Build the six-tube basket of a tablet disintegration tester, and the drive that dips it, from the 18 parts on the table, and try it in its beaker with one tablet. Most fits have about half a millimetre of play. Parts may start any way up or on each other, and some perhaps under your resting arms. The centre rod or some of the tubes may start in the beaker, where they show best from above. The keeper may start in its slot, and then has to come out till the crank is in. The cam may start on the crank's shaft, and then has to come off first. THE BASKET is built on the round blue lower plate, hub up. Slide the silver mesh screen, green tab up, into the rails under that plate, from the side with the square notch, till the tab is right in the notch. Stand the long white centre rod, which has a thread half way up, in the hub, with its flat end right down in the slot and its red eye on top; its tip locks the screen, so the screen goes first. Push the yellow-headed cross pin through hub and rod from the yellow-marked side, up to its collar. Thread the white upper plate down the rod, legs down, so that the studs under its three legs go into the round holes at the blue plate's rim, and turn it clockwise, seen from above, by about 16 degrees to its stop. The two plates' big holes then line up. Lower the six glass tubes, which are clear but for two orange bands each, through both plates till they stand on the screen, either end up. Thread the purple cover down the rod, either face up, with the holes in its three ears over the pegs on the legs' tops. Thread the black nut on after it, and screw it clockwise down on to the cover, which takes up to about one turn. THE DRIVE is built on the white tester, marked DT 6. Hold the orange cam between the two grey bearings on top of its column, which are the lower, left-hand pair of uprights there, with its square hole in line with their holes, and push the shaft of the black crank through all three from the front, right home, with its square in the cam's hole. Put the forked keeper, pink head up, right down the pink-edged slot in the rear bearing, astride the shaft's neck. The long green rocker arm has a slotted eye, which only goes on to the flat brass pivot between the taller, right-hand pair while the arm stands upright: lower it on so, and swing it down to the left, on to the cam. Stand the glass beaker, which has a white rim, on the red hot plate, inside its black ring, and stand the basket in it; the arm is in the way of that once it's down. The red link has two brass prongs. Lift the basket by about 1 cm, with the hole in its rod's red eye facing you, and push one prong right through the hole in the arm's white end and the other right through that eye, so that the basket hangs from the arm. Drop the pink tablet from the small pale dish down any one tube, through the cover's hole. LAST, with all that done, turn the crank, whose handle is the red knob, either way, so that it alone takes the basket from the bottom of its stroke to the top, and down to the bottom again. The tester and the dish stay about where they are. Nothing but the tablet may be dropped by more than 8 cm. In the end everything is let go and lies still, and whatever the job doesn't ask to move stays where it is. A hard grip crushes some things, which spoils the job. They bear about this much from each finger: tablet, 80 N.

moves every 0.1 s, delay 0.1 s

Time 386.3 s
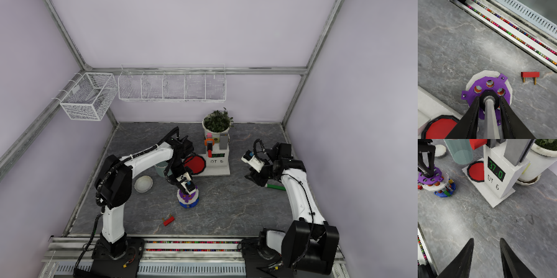C550 R547678351450578537560501580043 L477694338531587460417504444031

L502499499
L502500499
L502499499
L501500499
hold
L501500499499500499525
L501500499499500499525
L501499499499500499522
L501498499
L501496499
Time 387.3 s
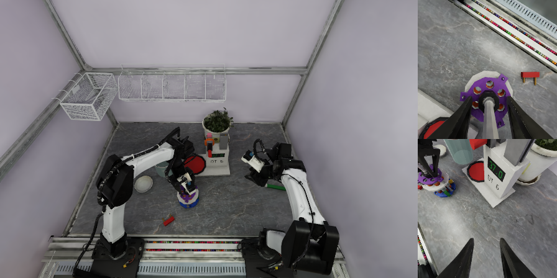C550 R547678351450578537560501580043 L477695338530587460417503445055

L501496499
L501496500
L501496499
L501497499
L501497500
L500497500
L500497500
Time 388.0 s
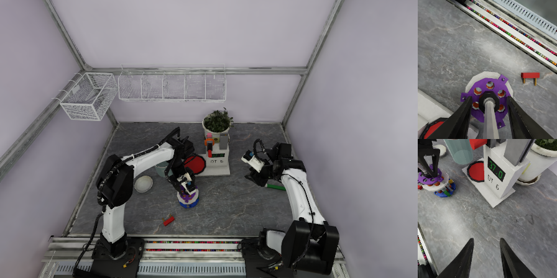C550 R547678351450578537560501580043 L477695337530586459417503445055

L500498500
L500498500
L500498500
L500498500
L500498500
L500498500
hold
L499491501500494500500
L499484502500488500500
L500483502500474500500
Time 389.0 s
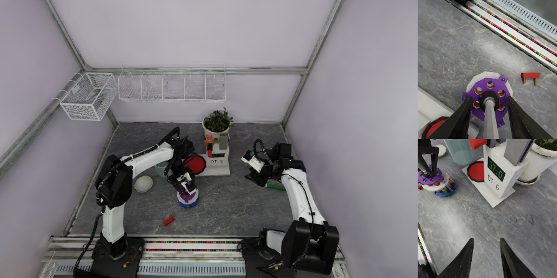C550 R547678351450578537560501580043 L477692337532586461418505443055

L500488502499461500500
L501497504498451500500
L506501510498445499500
L510503515499441498500
L511503519500439498500
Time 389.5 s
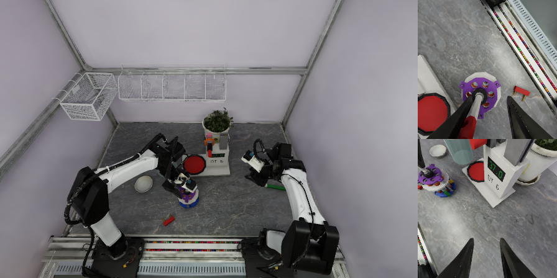C550 R547678351450578537560501580043 L475689333546586480458502409055

L511502521501438498500
L510501523502438498500
L508501524502436498500
L506501525502435498500
L505500525503434498500
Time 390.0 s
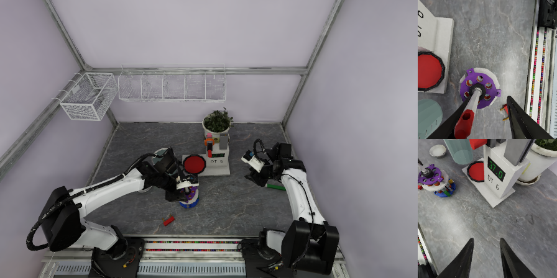C550 R547678351450578537560501580043 L476689332546588512524501403055

L503499526504433498500
L501498526505433497500
L498498525505434497500
L497498525506439497500
L497498524506445498500
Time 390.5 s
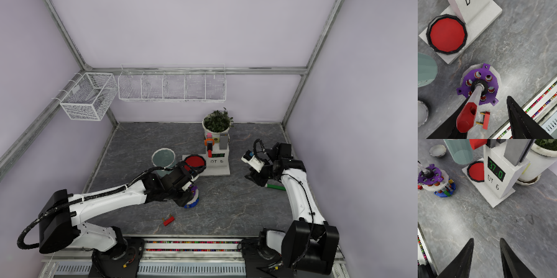C550 R547678351450578537560501580043 L477690333526589537580502440055

L496498521506454499500
L495498518506463499500
L495498516506474500500
L496499514507483500500
L498499514507489501500
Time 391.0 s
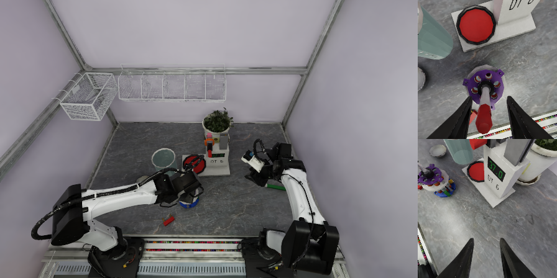C550 R547678351450578537560501580043 L476689335511589545597501474055

L501499513507493501500
L502499513506494501500
L503499512506495501500
L503499511506496500500
L502498508505498500500
